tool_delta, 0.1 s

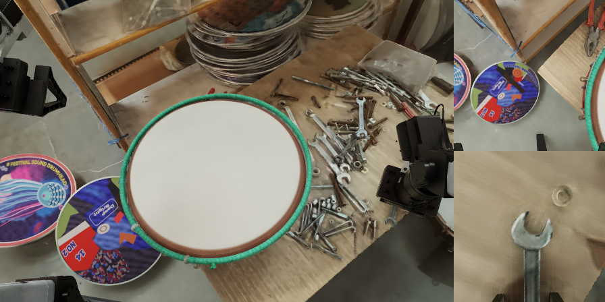R 305 641 281, 14 95 26, 89 -1 -45, 31. L -328 342 335, 7 88 47, 98 2 -18, 92. Camera 655, -7 84 54, 100 8 0

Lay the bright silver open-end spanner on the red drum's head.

R496501504501497501495
